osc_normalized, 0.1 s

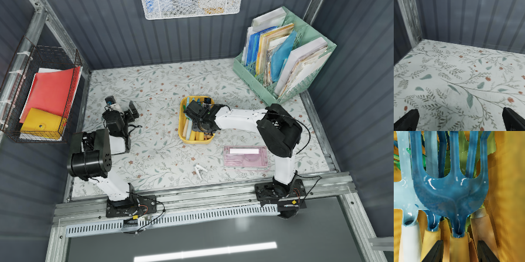R 313 -18 44, 43 7 -90, -18 -97 -16, 35. L 426 341 98, 95 13 -27, 16 -98 10, 90. Camera -163 38 922, 46 -3 -89, -10 -99 -2

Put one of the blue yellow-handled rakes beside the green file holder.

[0.003, -0.001, 0.008, -0.003, -0.009, -0.006, 0.23, 0.000, 0.000, 0.000, 0.000, 0.000, 0.000, -1.00]
